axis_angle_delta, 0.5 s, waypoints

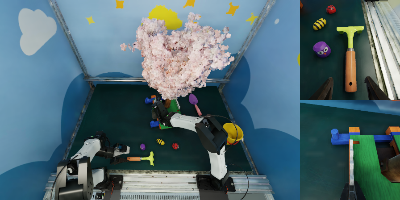R 441 7 78, 78 16 -61, 20 -98 0, 6. L 122 185 62, 0 -83 -55, -100 -1 1, 48. Camera -126 62 870, 64 0 -77, 1 -100 1

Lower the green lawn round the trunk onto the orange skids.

right position: -0.3 0.1 -1.5; rotation: -0.12 0.87 0.48 1.7; gripper: 0.0
left position: 0.0 0.0 0.0; rotation: -0.97 -0.12 0.21 0.1; gripper: 4.8
